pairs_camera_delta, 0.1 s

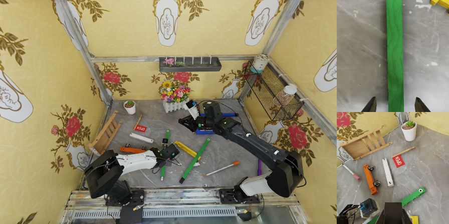R 75 51 757, -79 2 61, 55 -43 72, 18. L -26 287 863, 5 25 97, 99 11 -8, 45. Camera 889, -1 -65 -76

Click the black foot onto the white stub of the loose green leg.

R: position x=-7 y=-16 z=-12 rotation rx=+2.7 ry=-3.4 rz=+2.3 grip=-17 | L: position x=+1 y=-15 z=-3 rotation rx=+3.5 ry=+0.0 rz=-2.3 grip=+1
